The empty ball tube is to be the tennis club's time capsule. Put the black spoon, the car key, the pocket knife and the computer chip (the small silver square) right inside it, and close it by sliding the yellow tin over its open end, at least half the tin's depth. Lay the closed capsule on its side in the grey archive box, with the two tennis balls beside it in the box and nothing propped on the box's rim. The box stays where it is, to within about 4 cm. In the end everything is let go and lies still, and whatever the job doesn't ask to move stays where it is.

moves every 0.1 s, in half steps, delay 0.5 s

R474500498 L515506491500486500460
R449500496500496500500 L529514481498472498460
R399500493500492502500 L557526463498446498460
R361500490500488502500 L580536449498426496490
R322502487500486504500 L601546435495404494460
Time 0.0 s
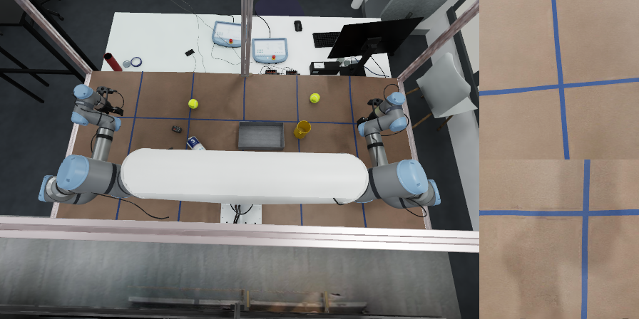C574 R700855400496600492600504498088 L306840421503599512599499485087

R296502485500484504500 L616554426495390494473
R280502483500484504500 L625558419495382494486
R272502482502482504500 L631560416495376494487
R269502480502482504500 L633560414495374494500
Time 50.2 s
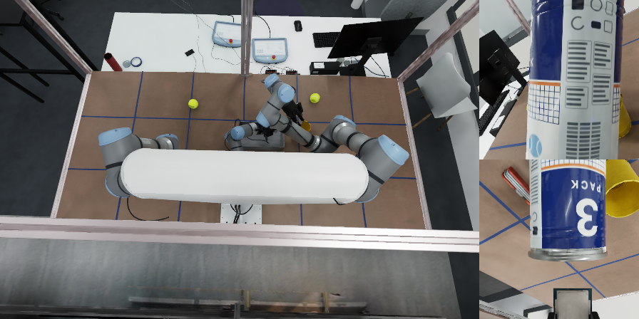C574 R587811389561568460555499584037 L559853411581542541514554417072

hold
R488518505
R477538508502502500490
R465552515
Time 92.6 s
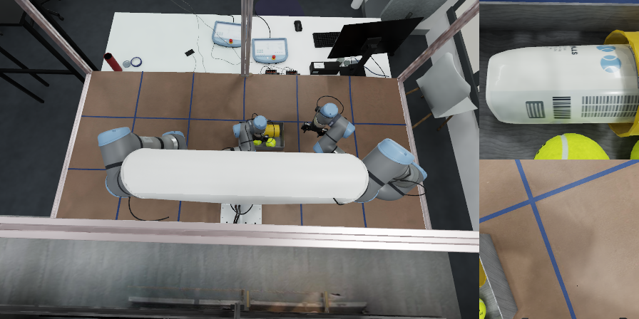C574 R611849387499600500593500463084 L529888391501600500600499497067

L498442498
L500388500
L500344502
L498316504
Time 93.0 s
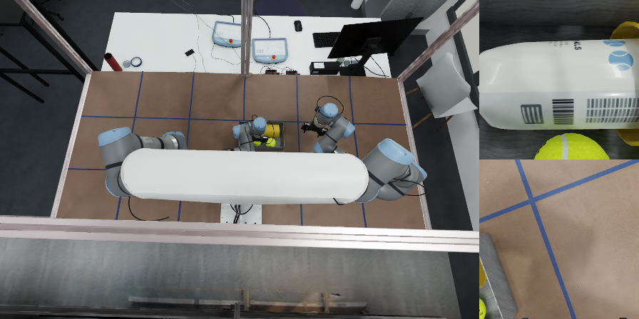C574 R611849387499600500593500463084 L528892391501600500600499497075

L500298504
L502316504
L502338504
L502384502
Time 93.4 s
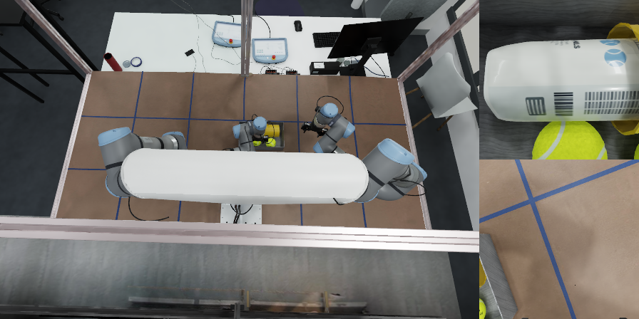C574 R611849387500600500593500463084 L528887390500600500600500496083

L502422502
L502452502
L502470502
L502482502
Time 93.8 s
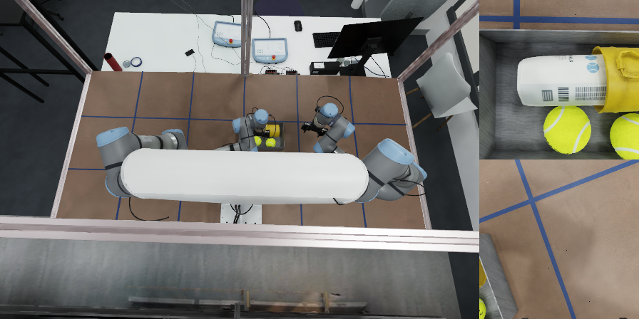C574 R611849387500600500593500463084 L528866390500600500600500497083

L500492502
hold
L500504502
L500508500
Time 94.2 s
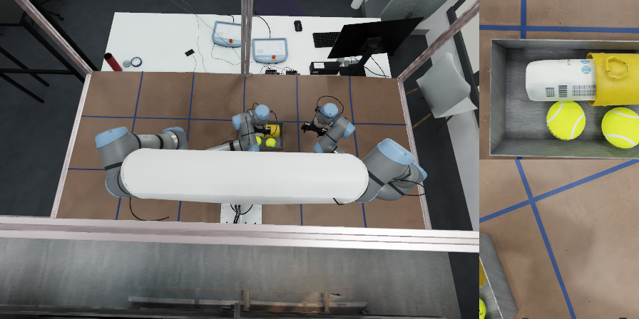C574 R611849387500600500593500463084 L528856390500600500600500497083

L500508500
L500508500
L498508500
L498506500
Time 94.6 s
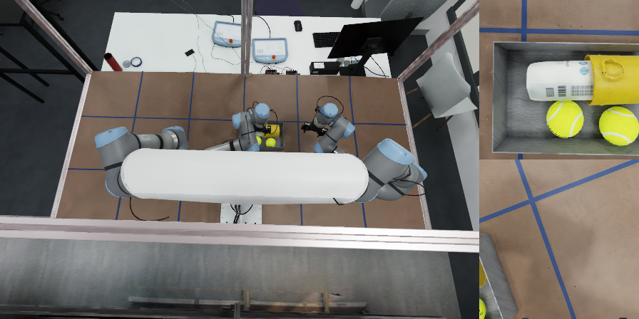C574 R611849387500600500593500463084 L528853391501600500600499497083

L498504498
L498504498
hold
hold
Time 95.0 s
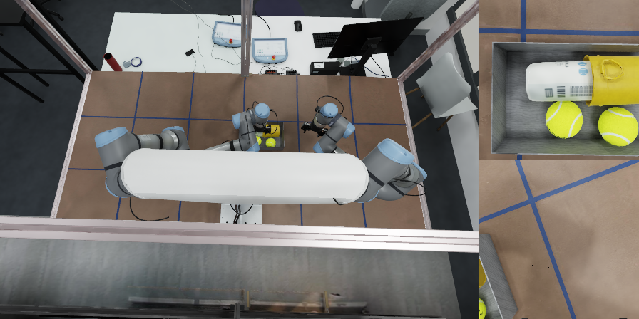C574 R611849387499600500593500463084 L528854391501600500600499496083

hold
hold
hold
hold
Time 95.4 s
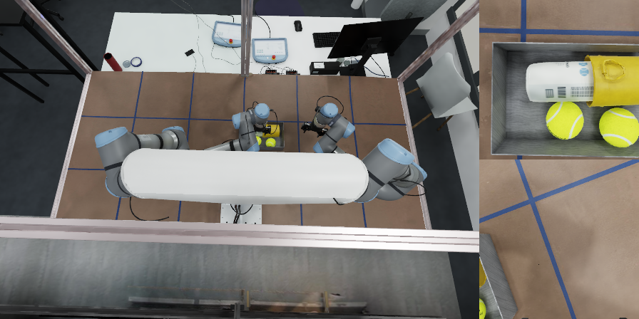C574 R611849387499600500593500463084 L528854391501600500600499497083

hold
hold
hold
hold
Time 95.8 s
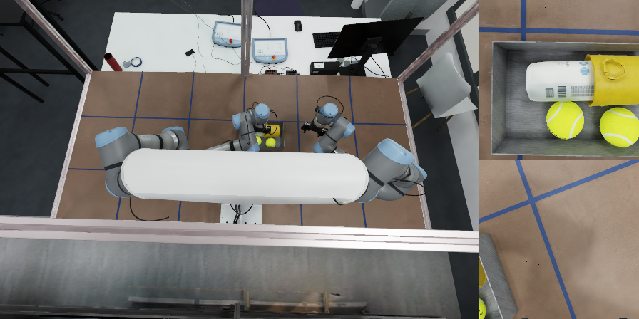C574 R611849387499600500593500463084 L528855391501600500600499497083

hold
hold
hold
hold
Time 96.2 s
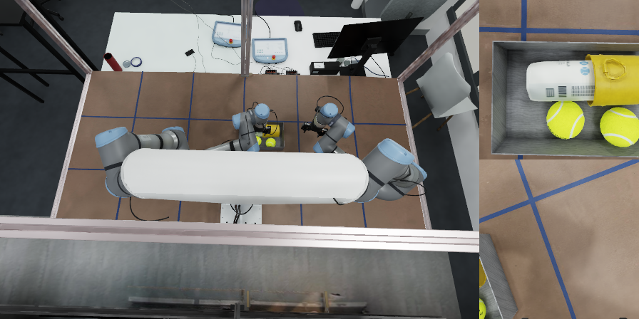C574 R611849387499600500593500463084 L528855391500600500600500497083

hold
hold
hold
hold
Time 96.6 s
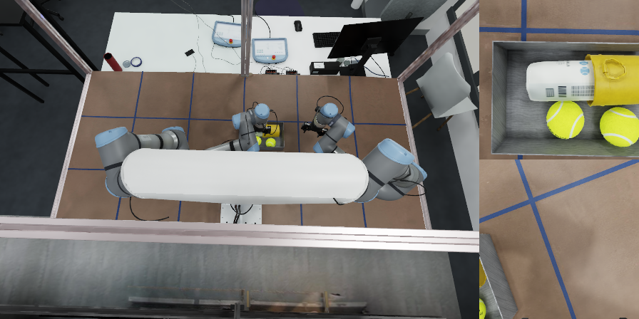C574 R611849387499600500593500463084 L528855391501600500600499497083

done
